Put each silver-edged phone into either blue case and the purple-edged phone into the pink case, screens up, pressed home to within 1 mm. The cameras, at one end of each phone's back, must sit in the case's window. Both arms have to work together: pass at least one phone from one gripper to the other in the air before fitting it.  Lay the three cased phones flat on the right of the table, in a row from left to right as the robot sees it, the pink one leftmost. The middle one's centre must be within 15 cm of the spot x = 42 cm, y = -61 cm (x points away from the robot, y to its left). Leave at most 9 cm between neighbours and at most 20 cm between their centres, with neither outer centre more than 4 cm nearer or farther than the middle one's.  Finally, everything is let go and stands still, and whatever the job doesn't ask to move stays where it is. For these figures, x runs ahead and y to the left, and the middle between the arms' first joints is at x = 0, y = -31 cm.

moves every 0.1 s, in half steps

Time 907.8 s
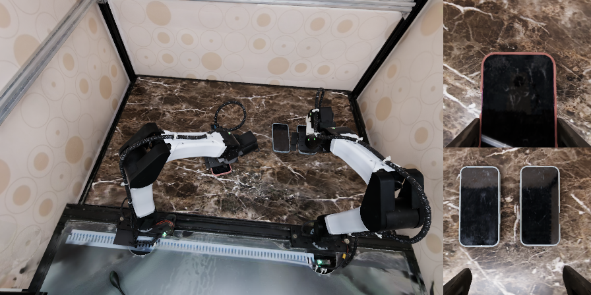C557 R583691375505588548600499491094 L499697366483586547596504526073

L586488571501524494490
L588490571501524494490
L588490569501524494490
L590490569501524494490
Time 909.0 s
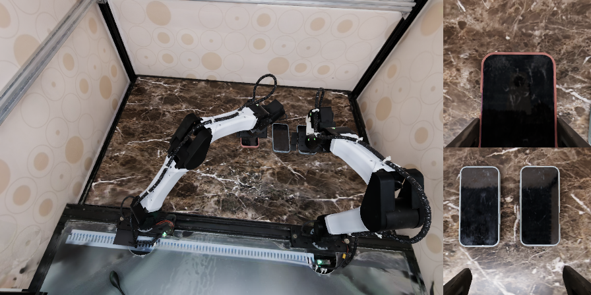C557 R583691375505588548600499491094 L530697395496587550600504500073

L564502550500522496490
L543520530500516496490
L523532512500512496490
L521524506501508494490
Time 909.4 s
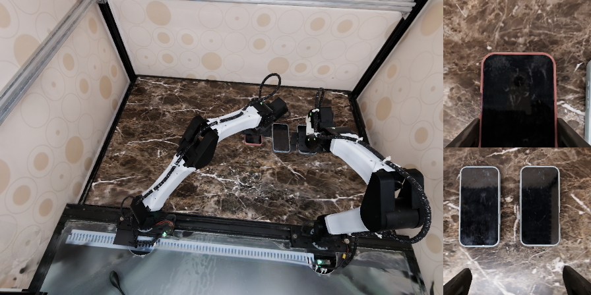C557 R583691375505588548600499491094 L535702400497588548600506493073

L521528508503506492490
L528522513505506487490
L530512515507504487490
L532510515506504485490
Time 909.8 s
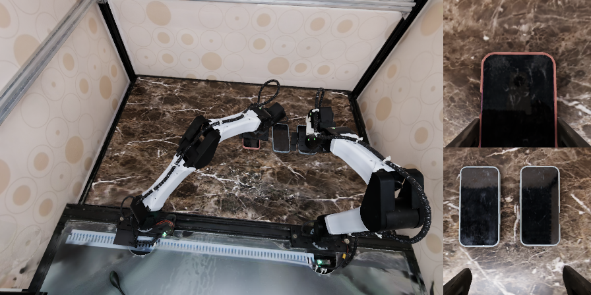C557 R583691375505588548600499491094 L534707400497588547599508493073

L532508517506504485490
L528514515505504487490
L528508513505504489490
L528510513505504489490
